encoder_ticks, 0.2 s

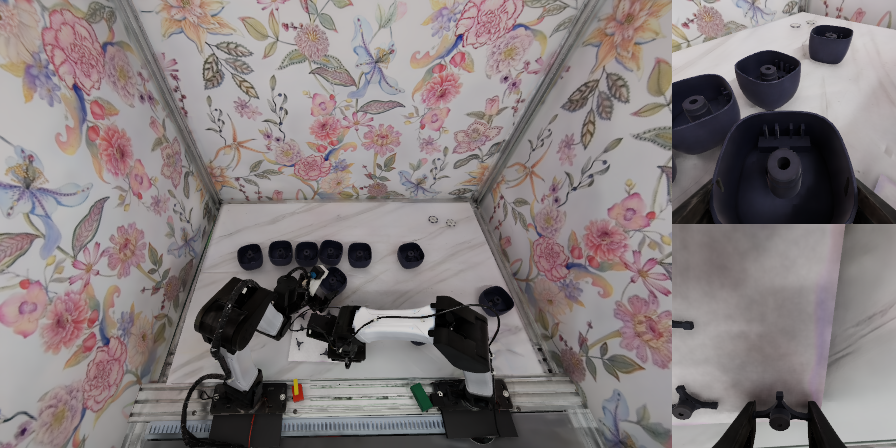R joints 73 115 78 -54 1 77, 107 38 23, 2 -3 -100, -7 -100 2, 36. L joints -22 103 19 61 25 9, 316 96 63, 61 -71 -35, -76 -65 1, 83. Camera -126 75 910, 64 -1 -77, -2 -100 0
2877,3356,2936,1431,2062,2922,36,1794,3215,2259,2739,2337,2154,83

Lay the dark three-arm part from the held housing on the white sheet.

2885,3356,2930,1444,2065,2920,28,1793,3259,2245,2792,2334,2155,72
